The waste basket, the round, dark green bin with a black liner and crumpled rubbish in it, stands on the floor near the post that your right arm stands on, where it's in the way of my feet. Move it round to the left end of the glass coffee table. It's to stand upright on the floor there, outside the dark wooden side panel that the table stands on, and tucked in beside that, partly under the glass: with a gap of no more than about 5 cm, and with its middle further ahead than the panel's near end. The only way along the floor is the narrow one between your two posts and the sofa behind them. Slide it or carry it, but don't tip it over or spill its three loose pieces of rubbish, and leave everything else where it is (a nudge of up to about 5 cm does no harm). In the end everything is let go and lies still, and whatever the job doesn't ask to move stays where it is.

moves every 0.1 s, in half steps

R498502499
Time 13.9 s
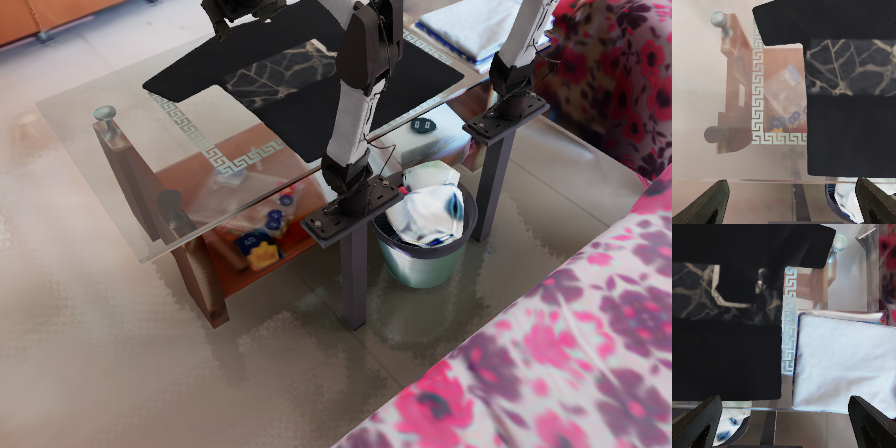C549 R553651589470587538577499564092 L447650503473589537579498562092

R490506497498496499500
R478512492498492499500
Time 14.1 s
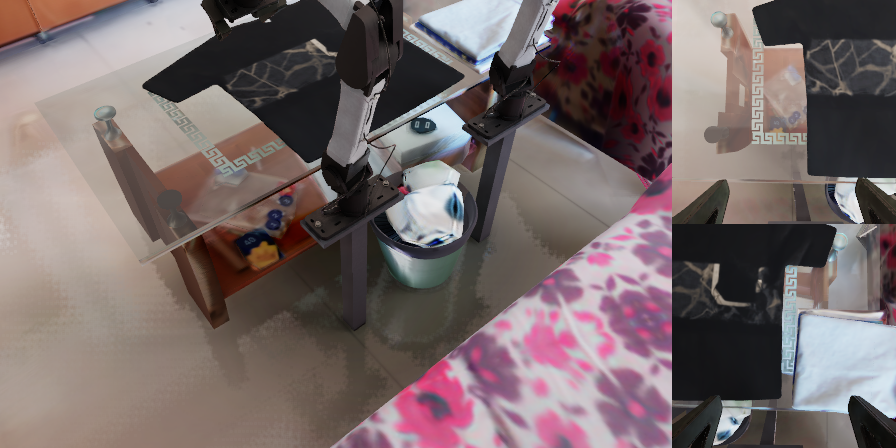C549 R552651588470588537576499564092 L447650503473589537579498562092

R461518484497486497500
R448526478497480497500
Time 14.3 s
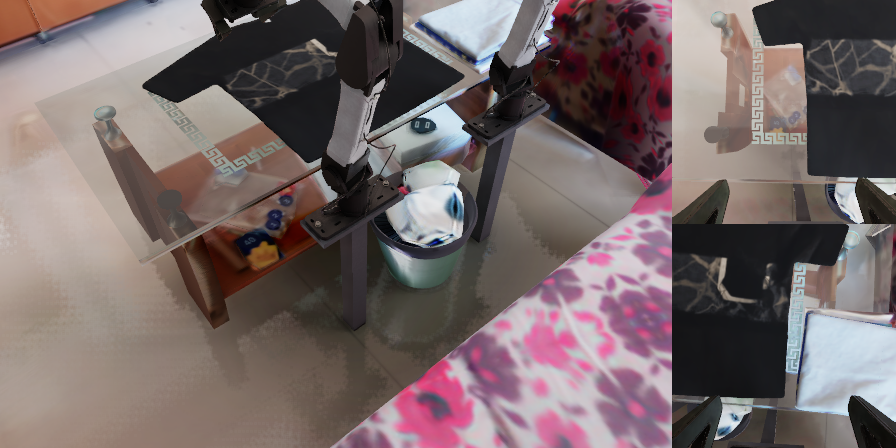C549 R549653586469589534573499569092 L447650503473589537579498562092

R437532472497476497500
R429538463494472495500
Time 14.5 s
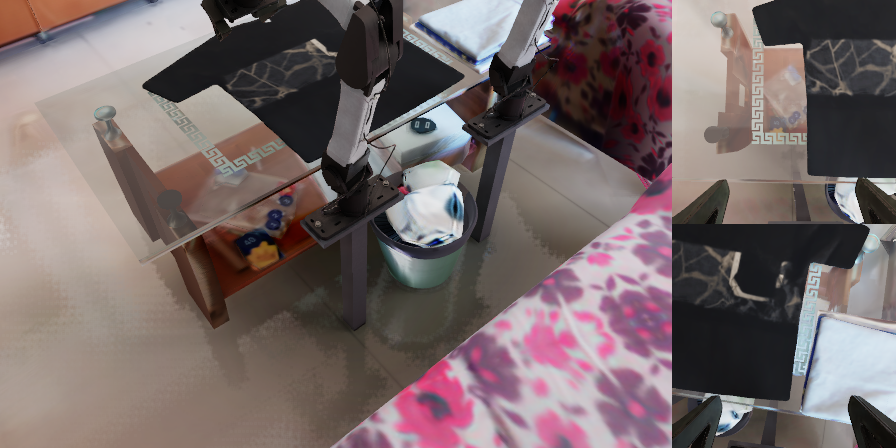C549 R543656583467589530567500575092 L447650503473589537579498562092

R422544450492470494500
R417550440494466492500
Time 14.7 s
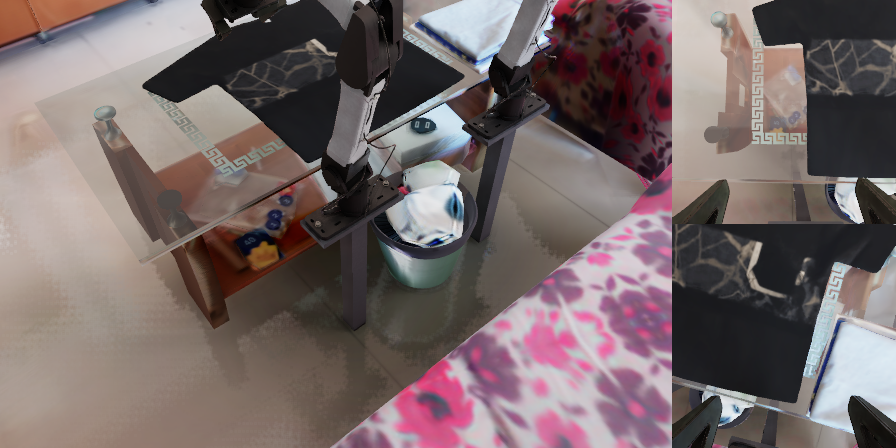C549 R536660578466591524558500582092 L447650503473589537579498562092

R417556425494464492500
R419562413495462491500
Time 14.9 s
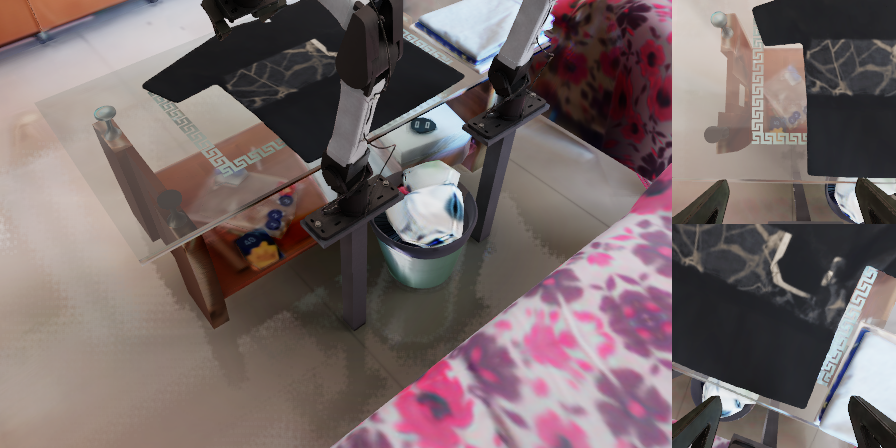C549 R529665571466592518547501588092 L447650503473589537579498562092

R423566398495460491500
R430570386494458488500
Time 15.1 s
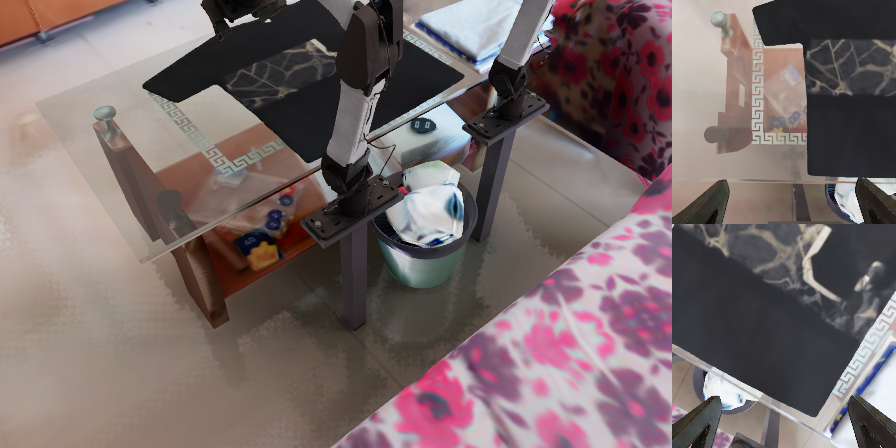C549 R522671561466594511533501594092 L447650503473589537579498562092

R443574374496456486500
R453576364499454486500
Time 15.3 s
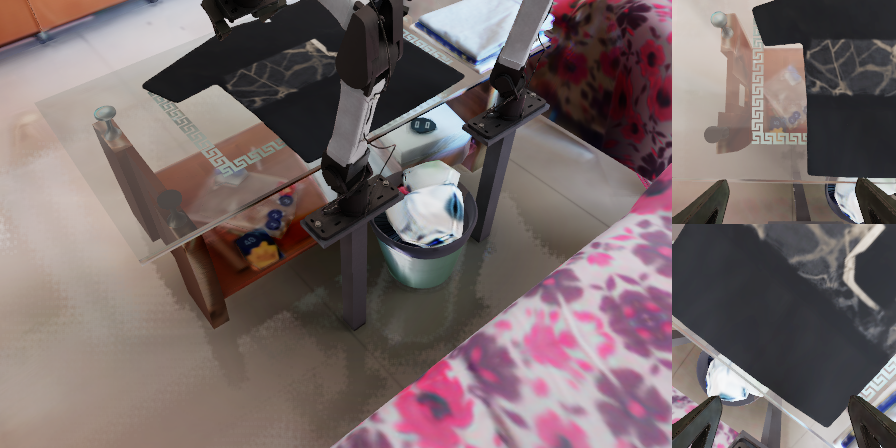C549 R517678549469595505518501598092 L447650503473589537579498562092

R470578357500454484500
R486580352503452484500
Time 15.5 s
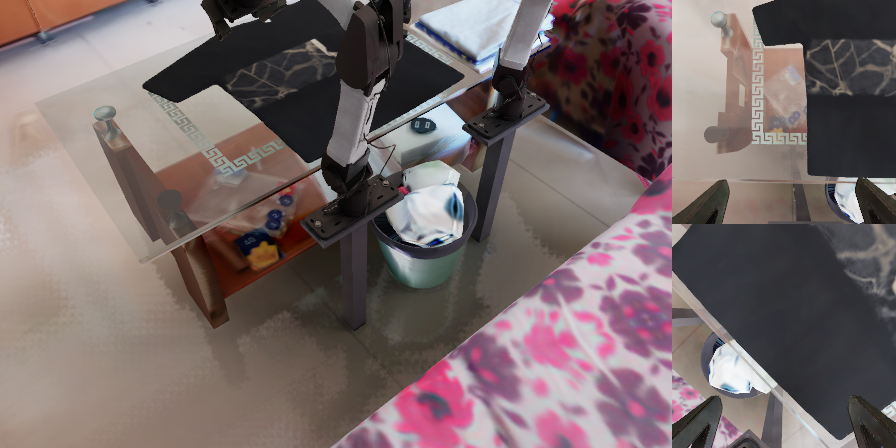C549 R515685536473596499502501600092 L447650503473589537579498562092

R503582350503452484500
R522580353505450484500
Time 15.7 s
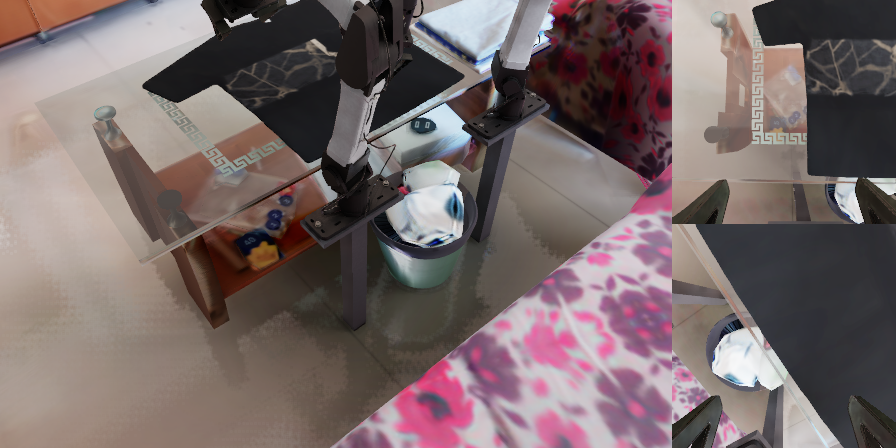C549 R516692522479598496484501599092 L447650503473589537579498562092

R539580357507450485500
R556578365509450486500
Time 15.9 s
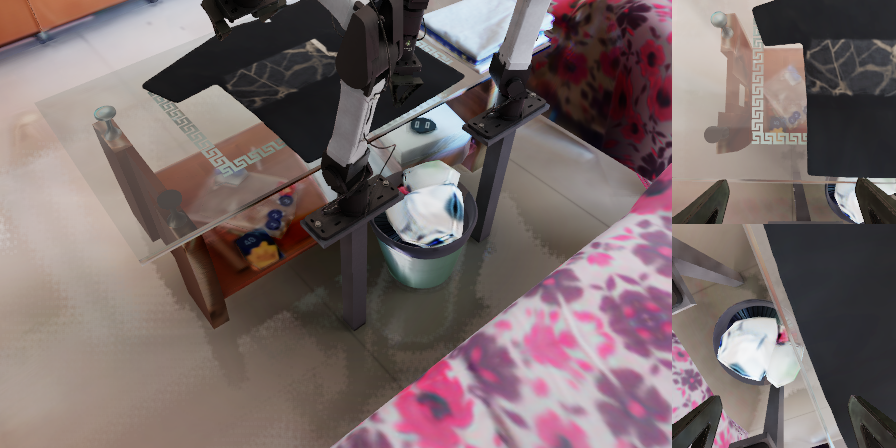C549 R520699509484599494467500594092 L447650503473589537579498562092

R571578378510452488500
R583574392512452489500
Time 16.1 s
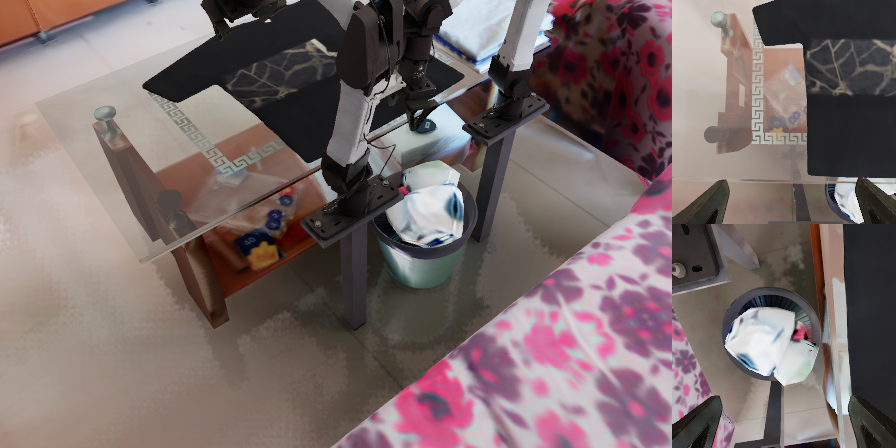C549 R527706497489599494452500588092 L447650503473589537579498562092

R591572407513454490500
R596568420513454493500
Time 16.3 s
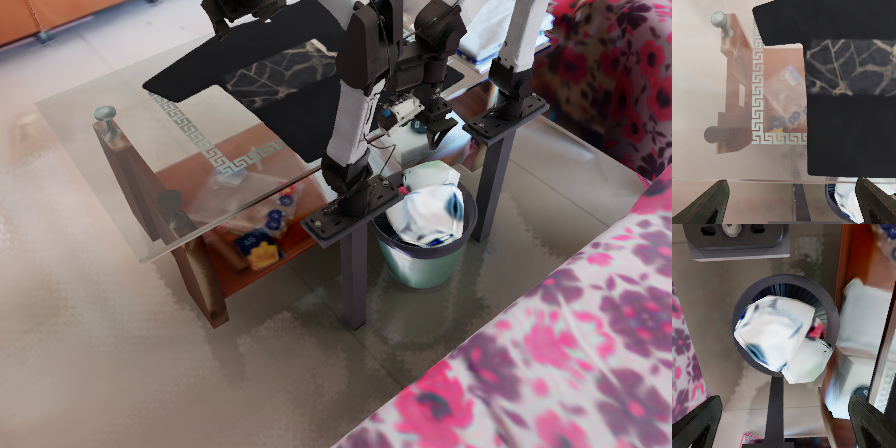C549 R536713489494600496438499578092 L447650503473589537579498562092

R599564436514456496500
R598560453514458496500
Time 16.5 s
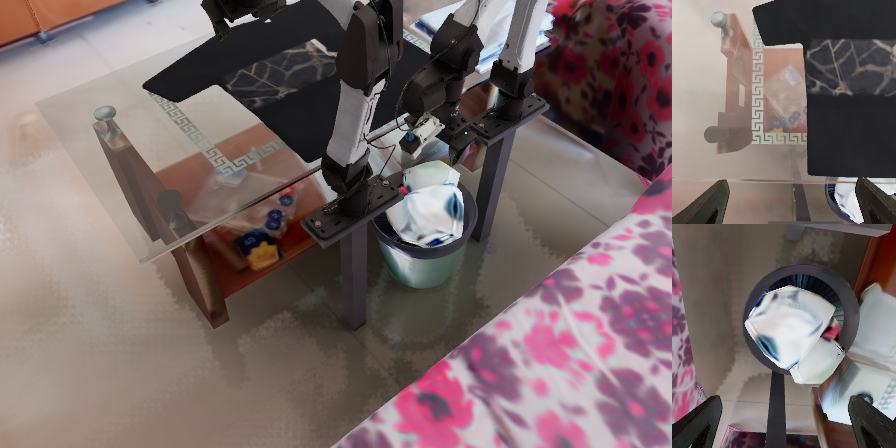C549 R545718483496600499426498568092 L447650503473589537579498562092

R595554466514460499500
R589550479513462500500
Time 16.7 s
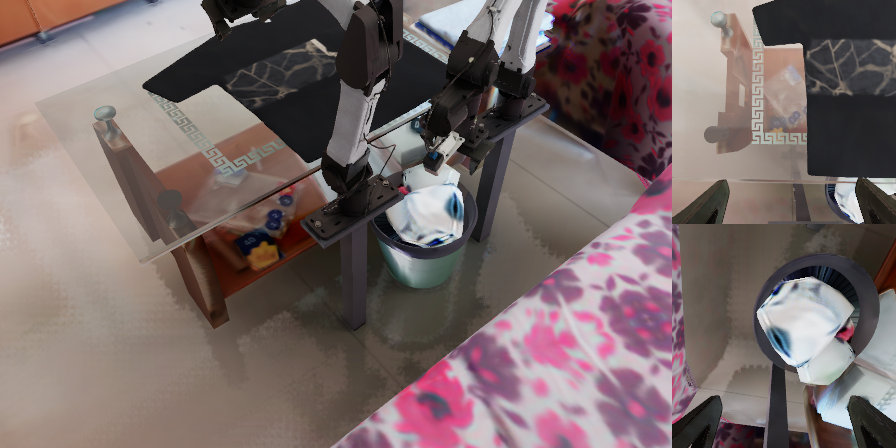C549 R554723480498600502418497557092 L447650503473589537579498562092

R581544489512464502500
R574540498512468502500
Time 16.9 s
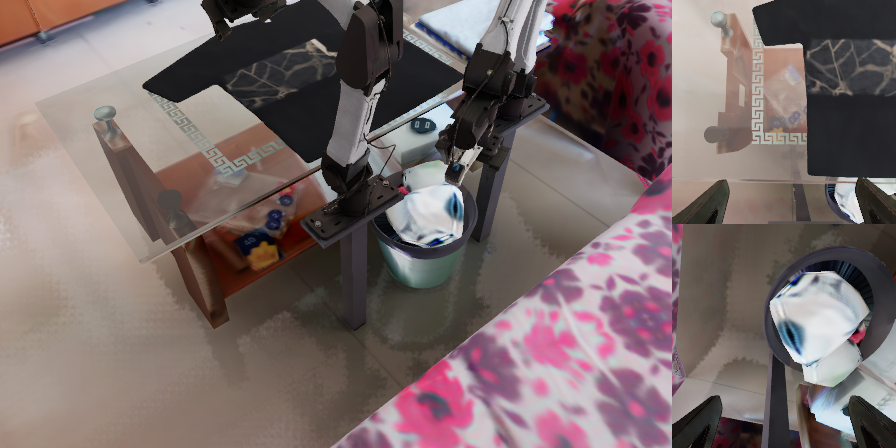C549 R561727479498600505411496546092 L447650503473589537579498562092

R566536502510472503500
R555530506509476502500
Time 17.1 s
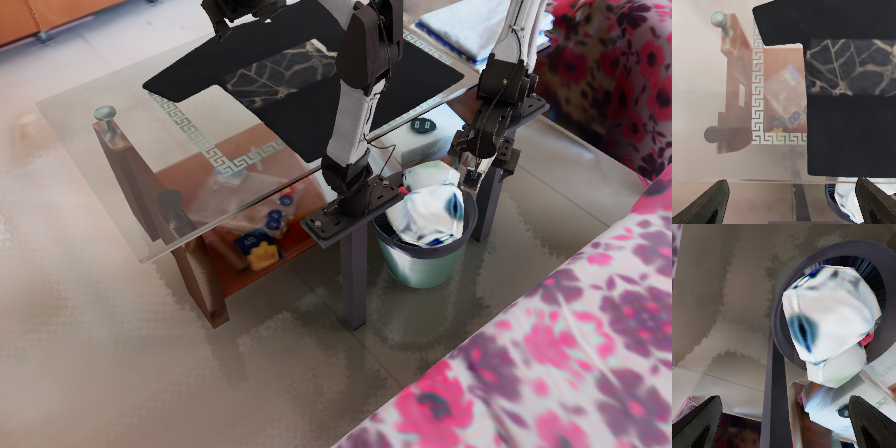C549 R568730480498600508407495537092 L447650503473589537579498562092

R543524507507480503500
R532520505505484504500
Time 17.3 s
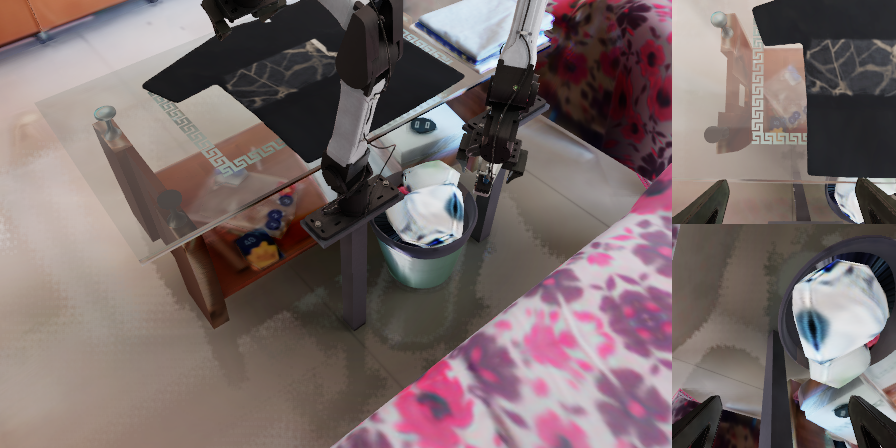C549 R572732481497599510405494530092 L447650503473589537579498562092

R522514505503490505500
R512508504502496504500
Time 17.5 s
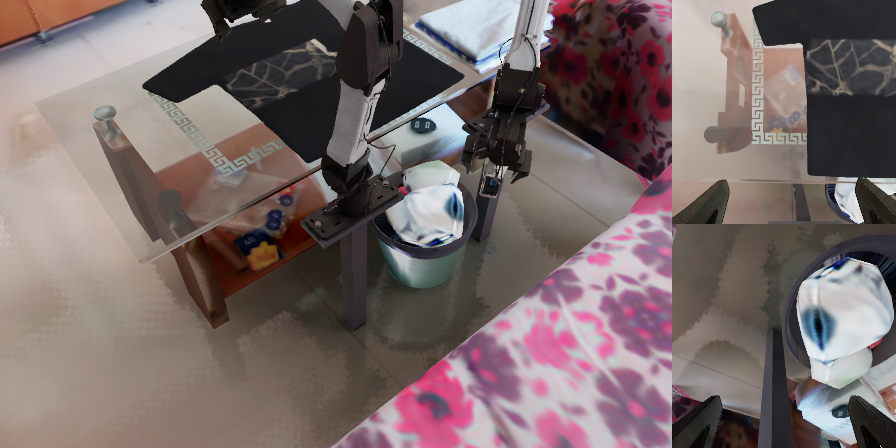C549 R574733482497599511404494526092 L447650503473589537579498562092

R503504500
R498502496
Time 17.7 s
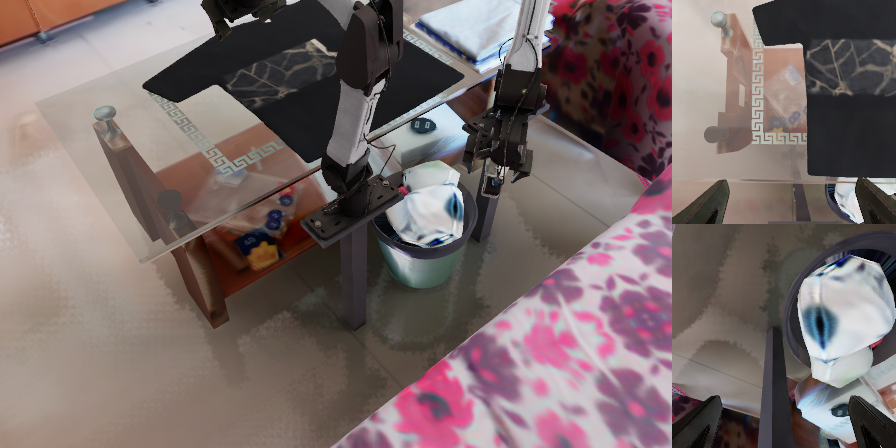C549 R574733482497599512404494526092 L447650503473589537579498562092

R497502495
R498502496
R498502496
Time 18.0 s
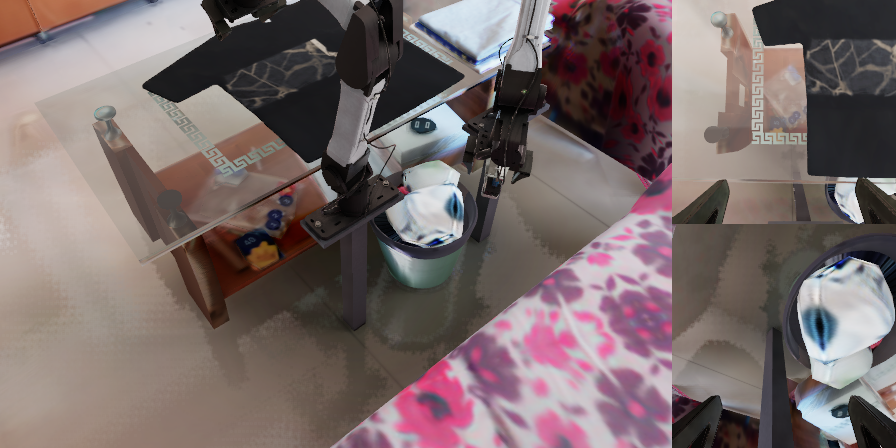C549 R574733481496599511404493526092 L447650503473589537579498562092

hold
hold
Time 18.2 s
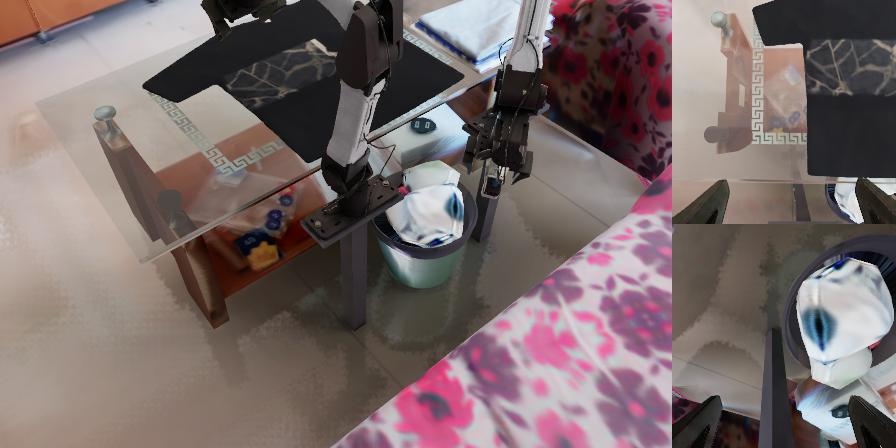C549 R574733481496599511404493527092 L447650503473589537579498562092

hold
hold
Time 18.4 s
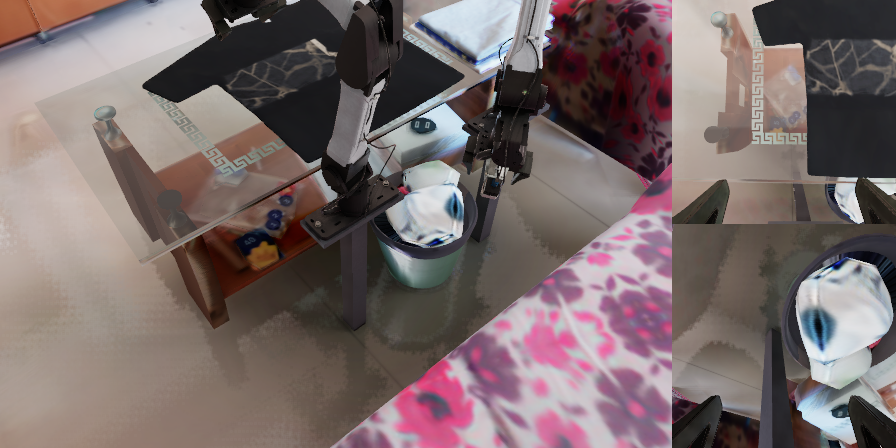C549 R574733481495599511404492527092 L447650503473589537579498562092

hold
R499528507502498501460
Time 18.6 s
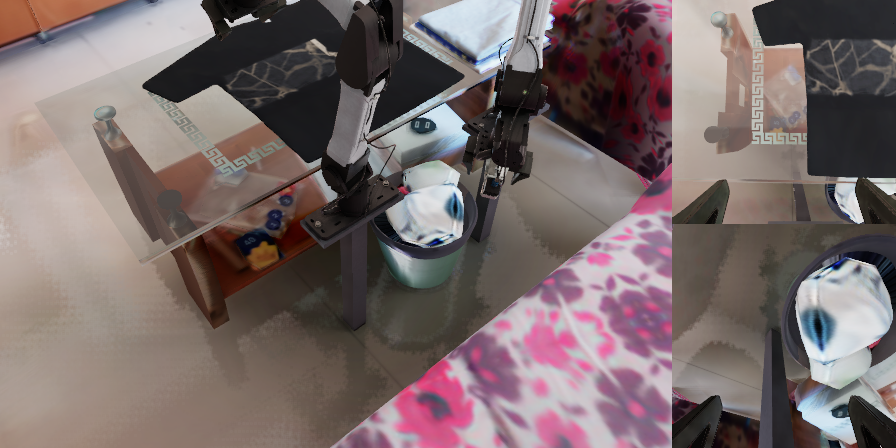C549 R574734481495599510404492527082 L447650503473589537579498562092

R500558513503498500460
R503576525507500498462
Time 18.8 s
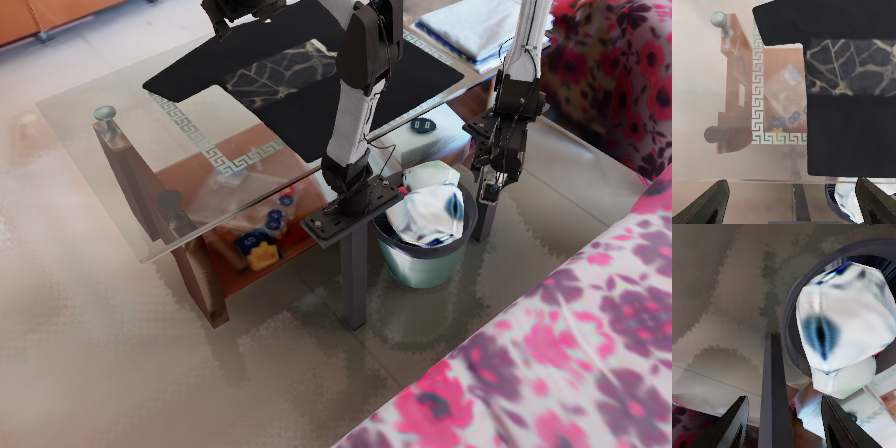C549 R574740481494599510404492527048 L447650503473589537579498562092

R502580530510500498480
R499578527508500496491
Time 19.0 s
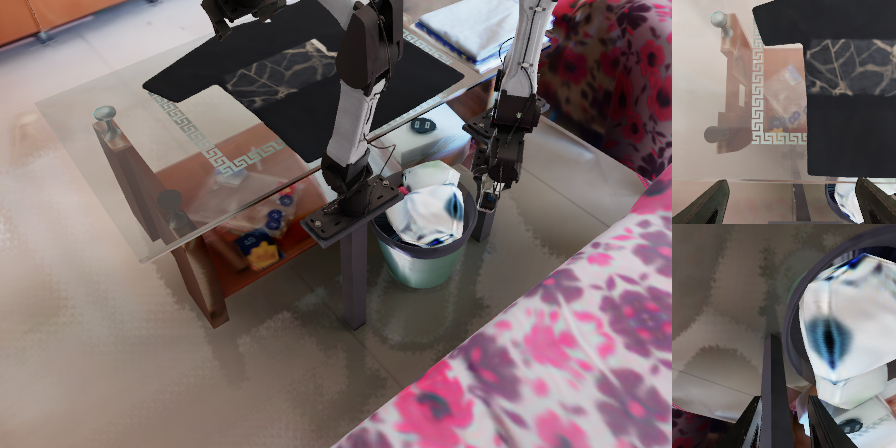C549 R574747483495599512404492527034 L447650503473589537579498562092

R499578527508498496500
R497578529508498496500
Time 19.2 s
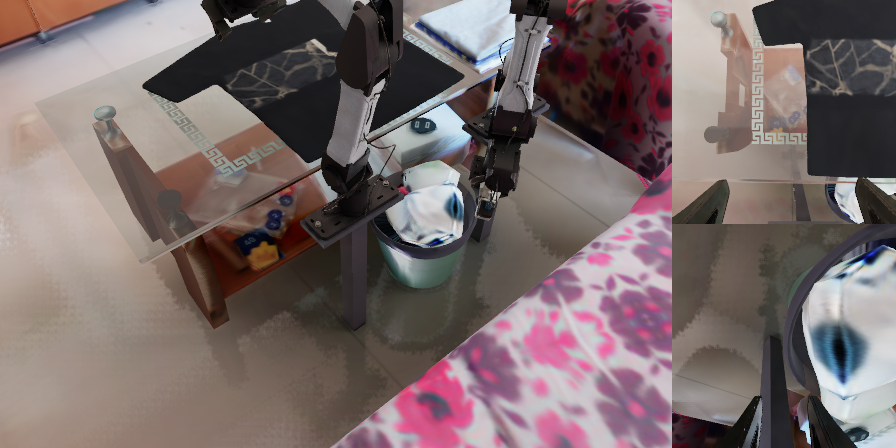C549 R574754484495599512404492527034 L447650503473589537579498562092

R499578530508498496500
R497576529508498496500
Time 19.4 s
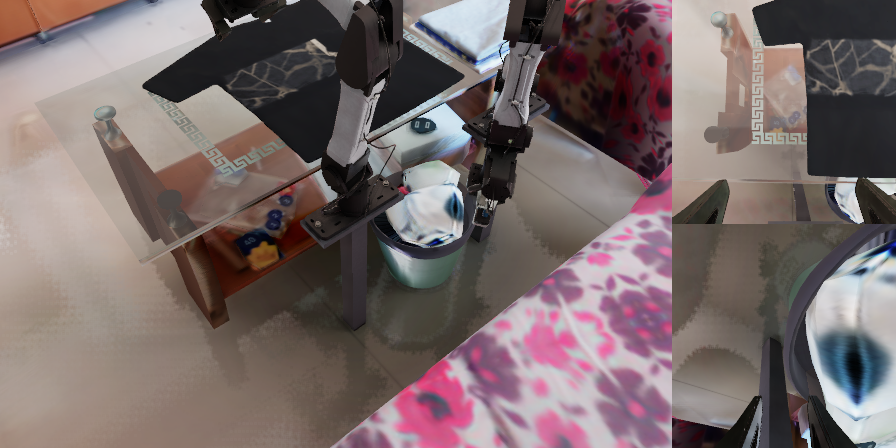C549 R574762486496599514404492527034 L447650503473589537579498562092

R496574527508498496500
R494566526507498498500
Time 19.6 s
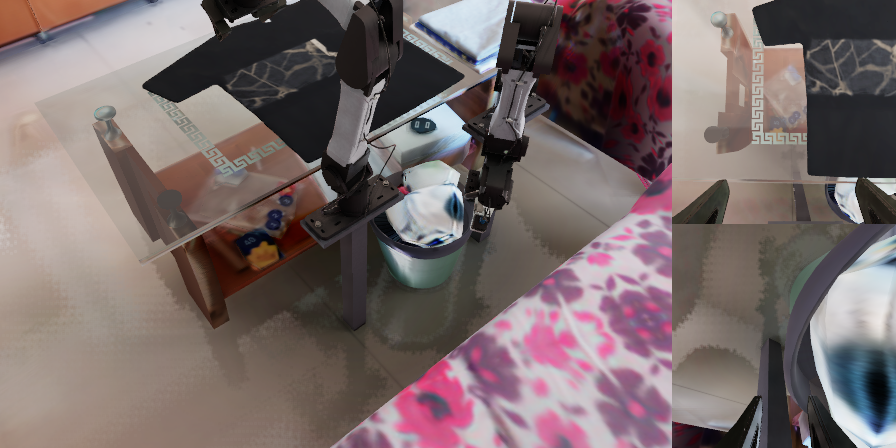C549 R574768489496599515404492527034 L447650503473589537579498562092

R494554521507498498500
R493544512
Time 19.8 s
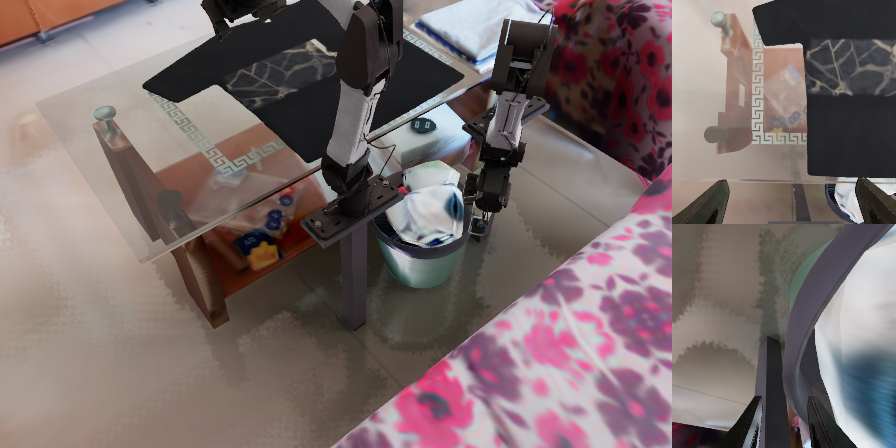C549 R575773492497598518404492527034 L447650503473589537579498562092

R490536502
R488524490
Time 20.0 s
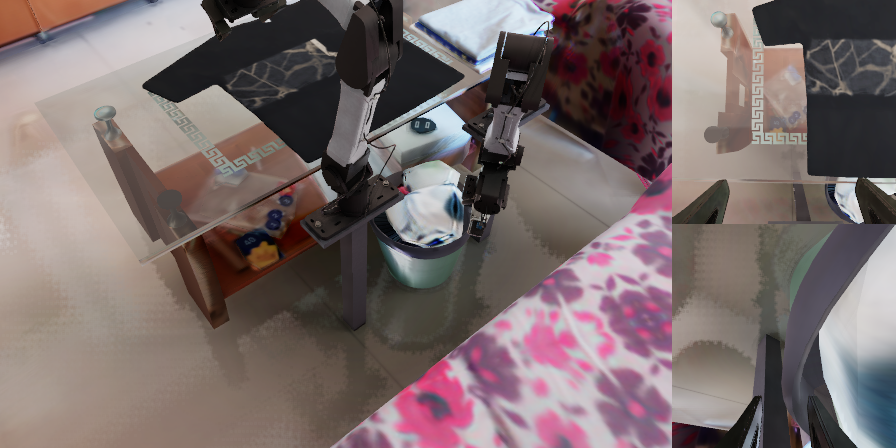C549 R575775493497598519404492527034 L447650503473589537579498562092

R486520486
R485520483
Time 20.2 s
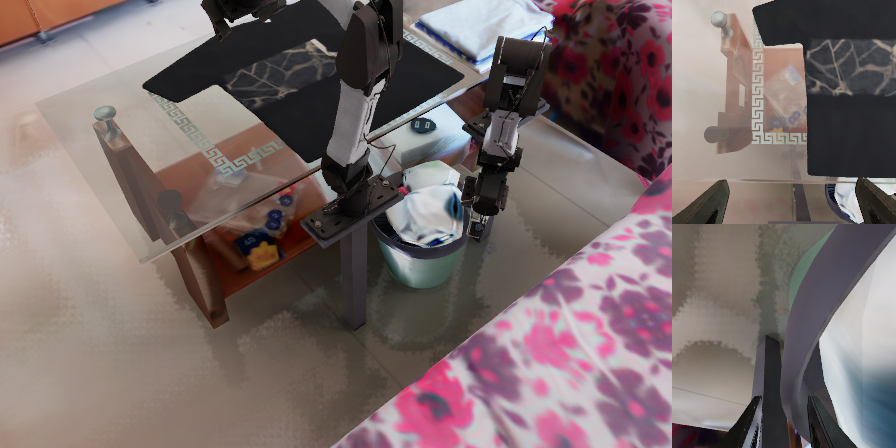C549 R574777493497598519404492527034 L447650503473589537579498562092

R487522484
R489520486
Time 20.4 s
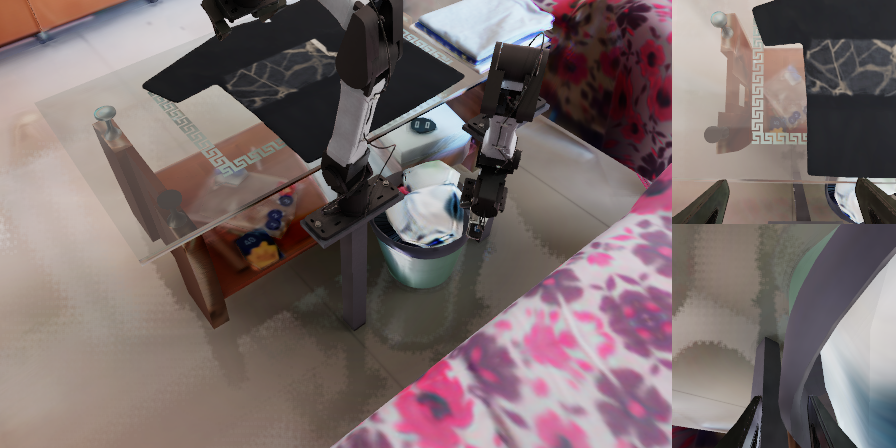C549 R574778494497598519404492527034 L447650503473589537579498562092

R489520486
R487520484
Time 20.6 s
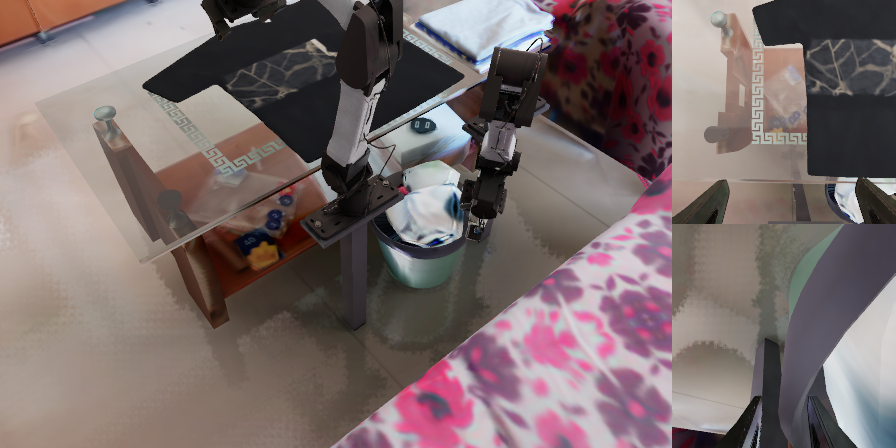C549 R574780494497598519404492527034 L447650503473589537579498562092

R487518487
R489512486
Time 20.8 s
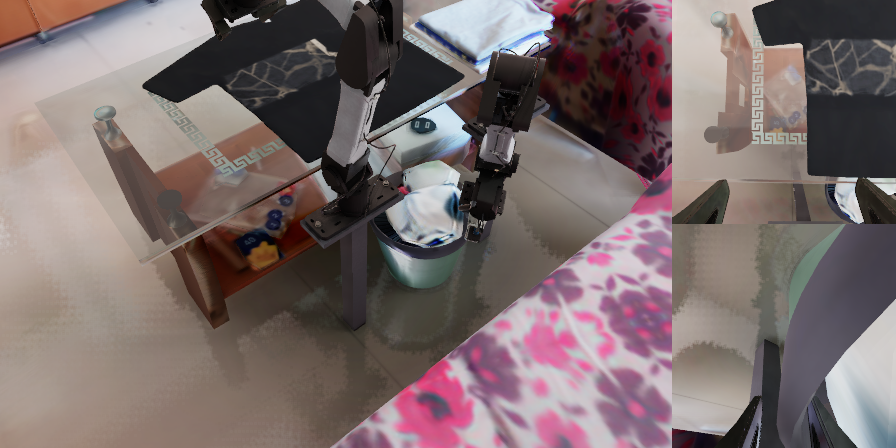C549 R574781494497598519404492527034 L447650503473589537579498562092

R489508486
R490506484
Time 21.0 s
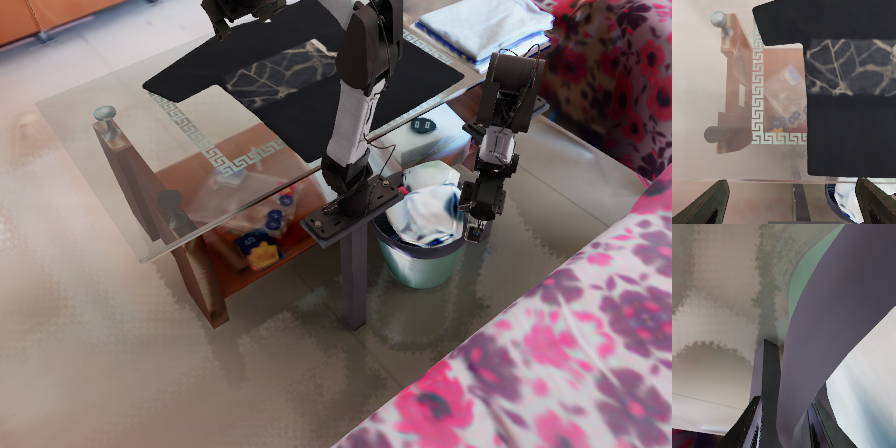C549 R574781494497598519404492527034 L447650503473589537579498562092

R490504484
R490504484
R490504484
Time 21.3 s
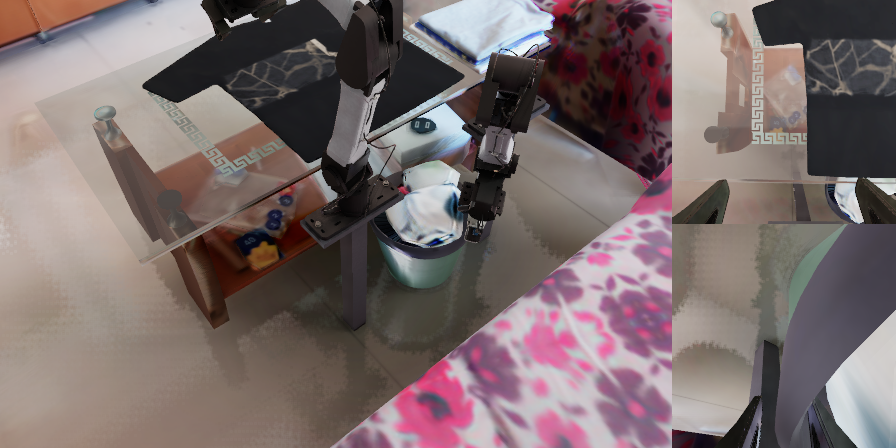C549 R573781493497598519404492527034 L447650503473589537579498562092

R493504487
R495502493
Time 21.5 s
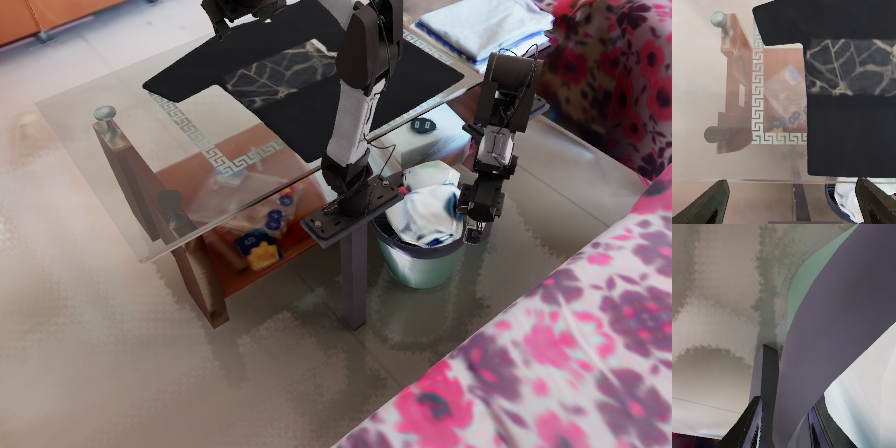C549 R573781492497598518404492526034 L447650503473589537579498562092

hold
hold
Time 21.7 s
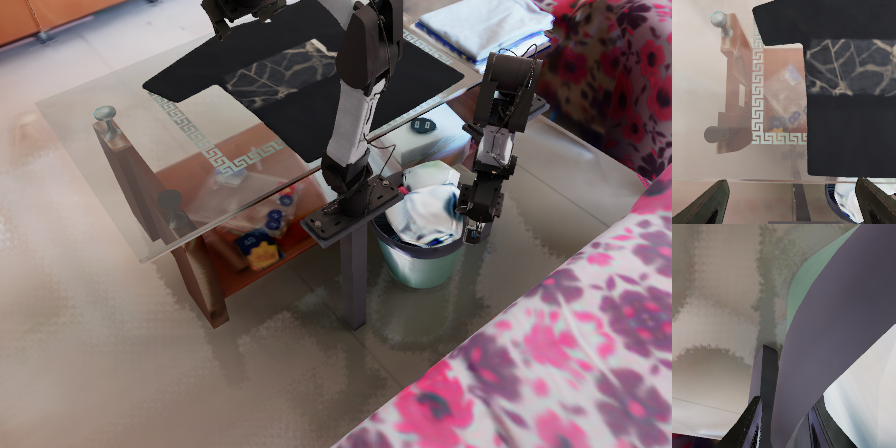C549 R573782492497598517404492526034 L447650503473589537579498562092

hold
hold
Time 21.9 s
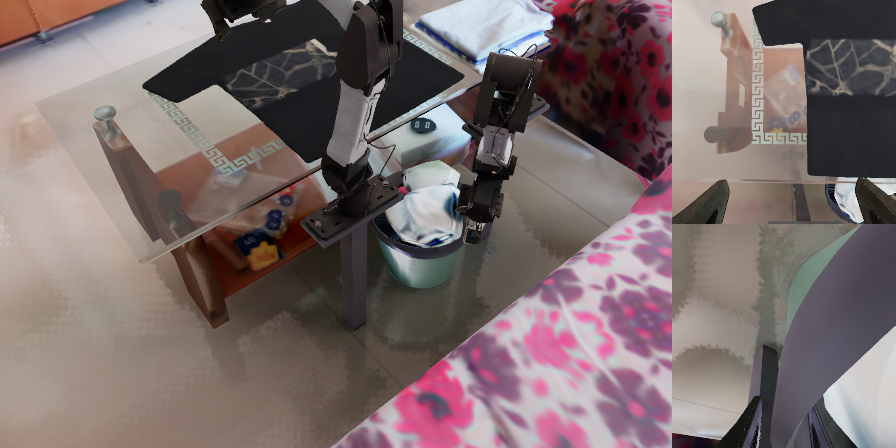C549 R572782492497598517404492526034 L447650503473589537579498562092

R502500501500502500465 L500500500500500500460
R502500501500502500465 L500500500500500500460
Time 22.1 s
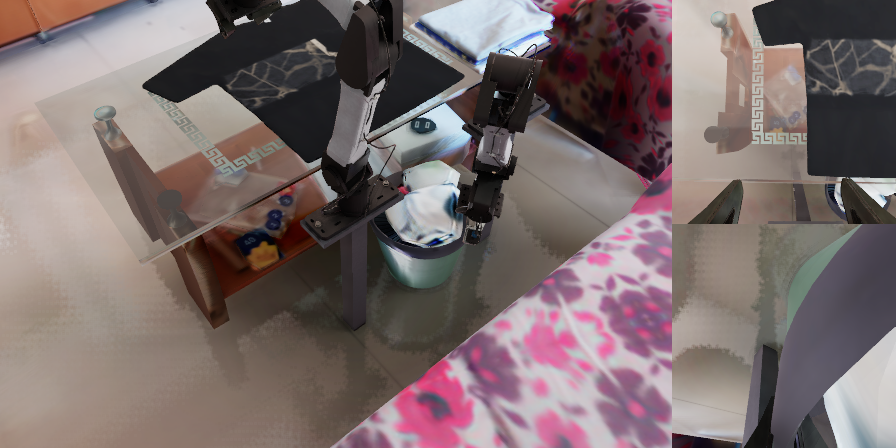C549 R572782492496598518404491526007 L447650503473589537579498562062

R502500501500500500488 L500500500500500500475
R507500501 L500500500500500500493
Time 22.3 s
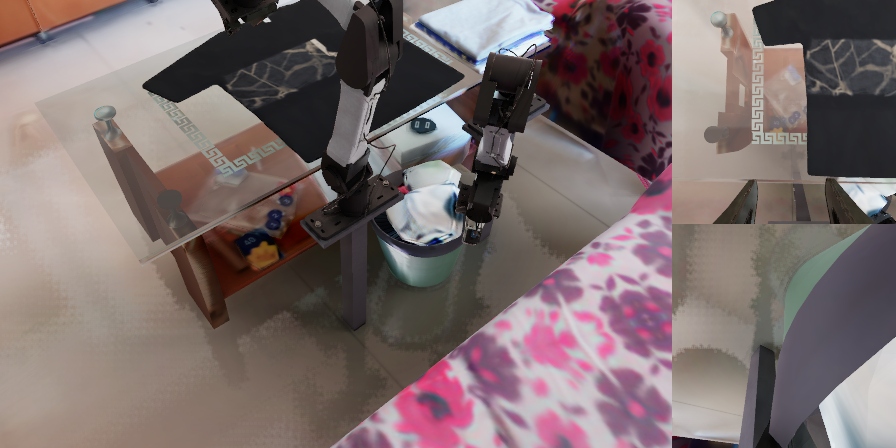C549 R572782492495598518404491525003 L447650503473589537579498562048

R507500501
R507500501
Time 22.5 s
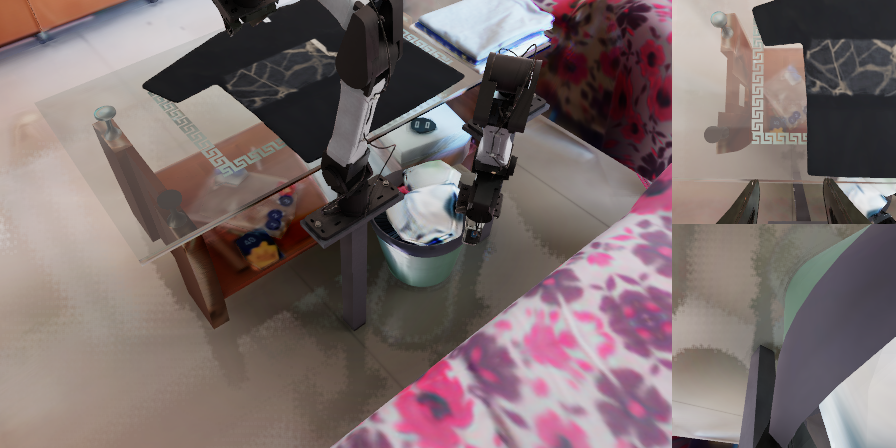C549 R572782492495598518404491525003 L447650503473589537579498562047

R506500499
R504500501
R507490498 L505516475500498497500
R509478495500500497498 L508532452499496494500
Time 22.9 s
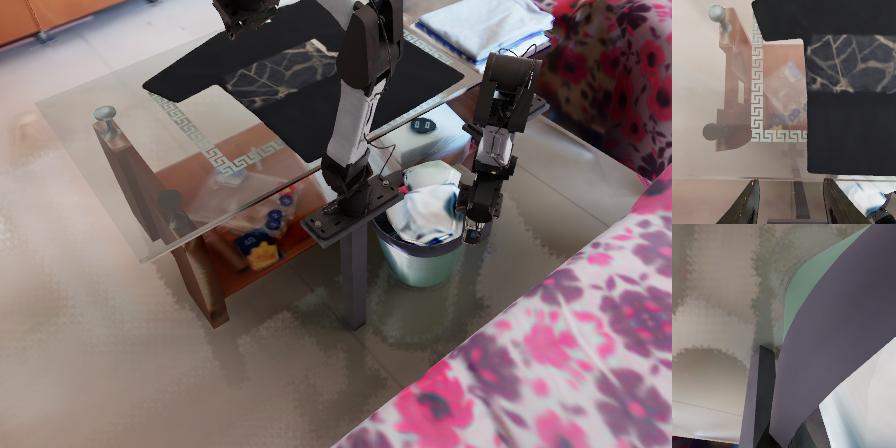C549 R572781492495598518404491525003 L447653501475591534578498563047

R511472483500494497498 L512538435499494494500
R511468473498488499498 L514532432504498498500
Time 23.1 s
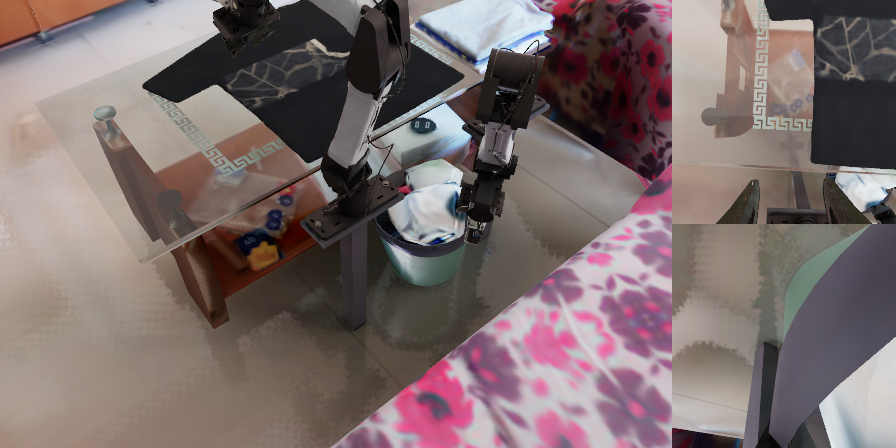C549 R574780492498598519403494524003 L448657494477592531575497566047

R509468464496482502498 L515530437504500498500
R501474454495478506498 L515532440504502498500
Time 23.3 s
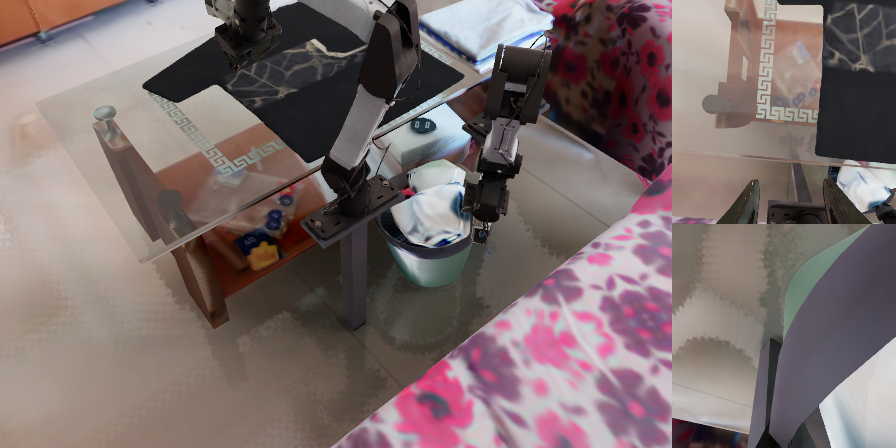C549 R577779491501598519402497521003 L449661487477593530573496568047

R496478448494472511498 L514534442505502497500
R490482446493470512498 L515536440505504497500
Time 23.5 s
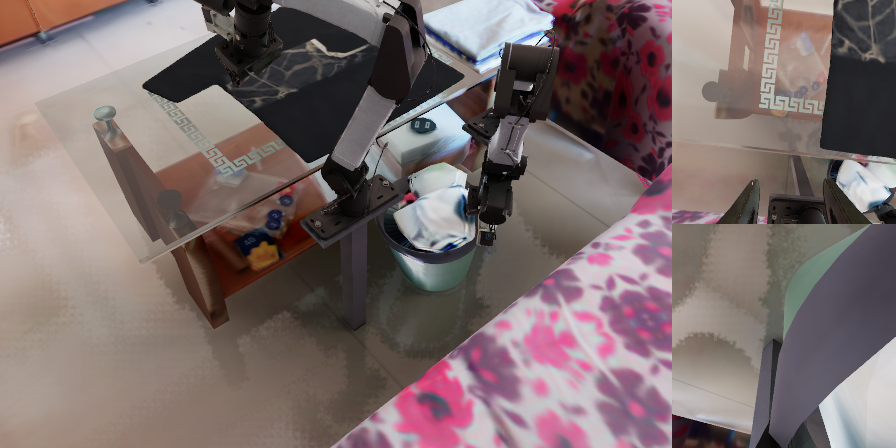C549 R578778488500598519401498515003 L449665481479593529570494571047

R487484443493468512498 L517536441504504498500
R484484443494466513498 L518538443504506498500
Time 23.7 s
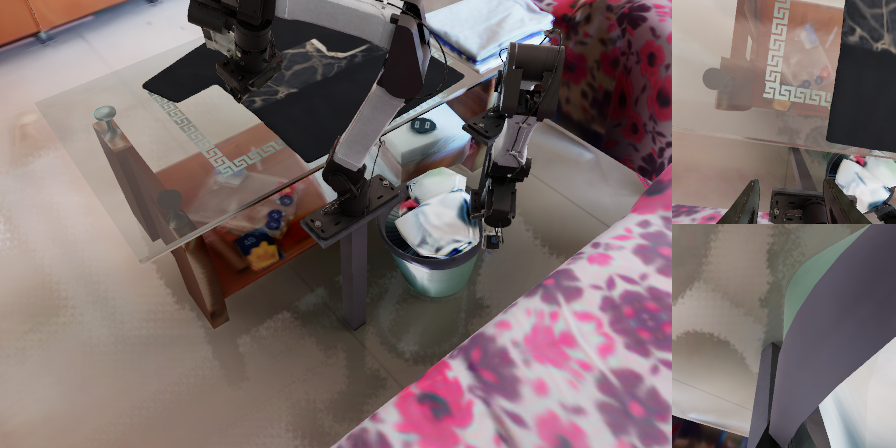C549 R579778486499598519400498508003 L450669475480594528568493573047

R484484443494464513498 L518538443504506498500
R482486439493464512498 L518538443505508497500
